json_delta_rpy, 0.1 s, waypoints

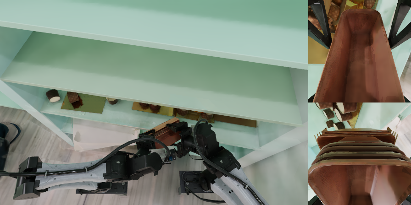R 173 -61 161, 49 69 -54, -63 -16 -76, 91. L 152 6 166, 76 -40 -52, -61 -16 -77, 74. Camera -84 20 917, 48 -2 -88, 0 -100 2

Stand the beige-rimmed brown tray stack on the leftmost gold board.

{"right": {"position": {"x": -0.2, "y": -1.0, "z": 0.7}, "rotation": {"roll": -0.1, "pitch": -0.6, "yaw": 0.2}, "grip": 0.76}, "left": {"position": {"x": -0.3, "y": 0.0, "z": -0.1}, "rotation": {"roll": 0.3, "pitch": 0.3, "yaw": -0.6}, "grip": 0.75}}
